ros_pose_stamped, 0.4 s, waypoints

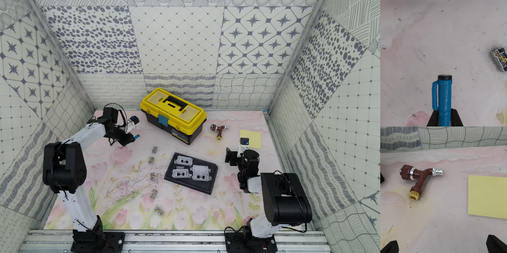R 391 -298 85, 92 5 -40, 3 -100 -6, 87. L 456 247 86, 35 -32 -88, -68 -73 0, 12. Camera -109 -63 886, 63 0 -77, 0 -100 0
right_pose: {position: {x: 0.3914, y: -0.2979, z: 0.0854}, orientation: {x: -0.836, y: 0.005, z: -0.548, w: 0.034}}
right_gripper: {position: 0.0874}
left_pose: {position: {x: 0.4561, y: 0.2473, z: 0.0855}, orientation: {x: 0.903, y: -0.353, z: 0.226, w: 0.090}}
left_gripper: {position: 0.0117}

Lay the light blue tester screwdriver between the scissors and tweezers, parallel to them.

right_pose: {position: {x: 0.3915, y: -0.2979, z: 0.0855}, orientation: {x: -0.836, y: 0.005, z: -0.548, w: 0.034}}
left_pose: {position: {x: 0.5500, y: 0.3514, z: 0.0630}, orientation: {x: 0.927, y: -0.278, z: 0.240, w: 0.077}}
left_gripper: {position: 0.0000}
